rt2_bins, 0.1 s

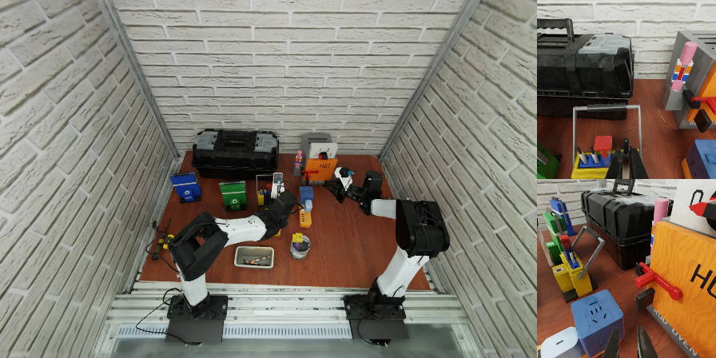R 442 -187 144, 52 82 -23, 84 -54 0, 13. L 397 31 185, 97 1 -25, 1 -100 -1, 5. Camera -117 68 885, 62 0 -78, 0 -100 1

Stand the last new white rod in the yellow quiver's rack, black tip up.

0 128 128 128 128 128 128 220 129 126 127 128 127 128 255
